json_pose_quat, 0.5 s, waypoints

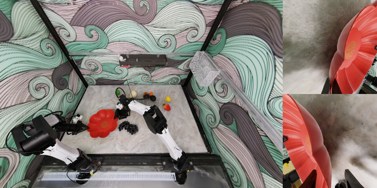R 312 144 41, -24 63 -74, 26 -69 -67, 48. L 226 366 44, 25 -63 -74, 27 -69 68, 5. Camera -58 -62 799, 65 0 -76, 0 -100 0
{"right": {"position": [0.312, 0.144, 0.041], "rotation": [0.353, -0.918, -0.168, 0.064], "gripper": 0.048}, "left": {"position": [0.226, 0.366, 0.044], "rotation": [0.356, 0.915, 0.175, 0.069], "gripper": 0.005}}

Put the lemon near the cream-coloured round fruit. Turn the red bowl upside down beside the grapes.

{"right": {"position": [0.311, 0.144, 0.043], "rotation": [0.354, -0.918, -0.168, 0.064], "gripper": 0.043}, "left": {"gripper": 0.000}}
